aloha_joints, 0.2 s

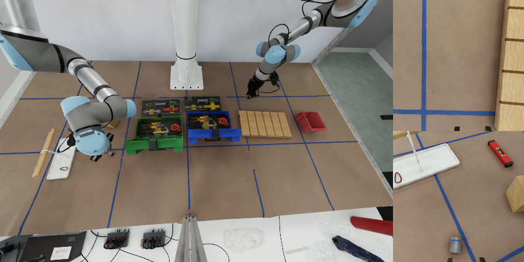R joints 57 -45 73 -121 113 142, 630 -424 143, -24 -42 -88, -91 42 4, 34. L joints -33 -80 -126 -105 -113 -157, 291 419 124, 0 0 -100, 100 0 0, 31. Camera 856 -3 807, -42 7 -91, 6 100 5
[-0.573, -1.394, -2.205, -1.836, -1.975, -2.734, 0.35, 1.001, -0.788, 1.282, -2.104, 1.967, 2.471, 0.39]

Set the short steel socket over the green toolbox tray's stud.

[-0.573, -1.394, -2.205, -1.836, -1.975, -2.734, 0.35, 0.957, -0.729, 1.049, -1.998, 1.925, 2.575, 0.38]
